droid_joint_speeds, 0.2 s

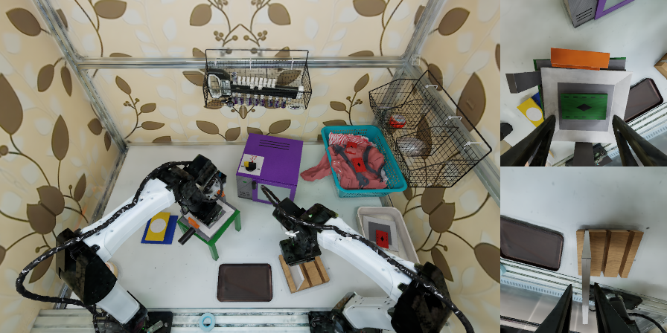R joints 40 75 58 -72 -4 25, 154 -163 118, -2 8 -100, 27 -96 -8, 27. L joints -35 94 88 -72 1 2, 284 107 179, 18 -13 -97, -60 -80 0, 76. Camera -123 -40 907, 63 1 -78, 0 -100 -1

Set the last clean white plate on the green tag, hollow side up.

[0.00, 0.02, 0.02, -0.04, 0.00, -0.01, 0.72, 0.02, 0.01, 0.74, -0.71, 0.03, 0.02, 0.38]
